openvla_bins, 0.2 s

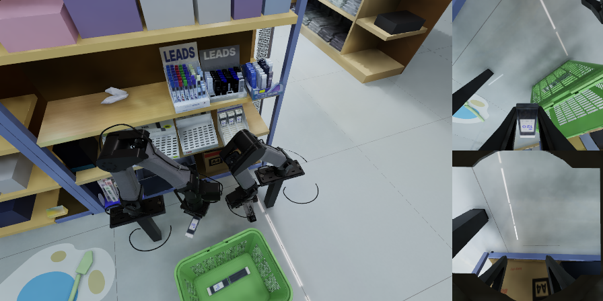R 85 250 1120, -5 42 91, -95 25 -17, 64. L -118 265 933, 0 66 75, 95 24 -21, 32. Camera 1191, 0 -62 -79

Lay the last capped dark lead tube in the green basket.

128 128 128 128 128 128 178 148 157 105 128 147 151 0
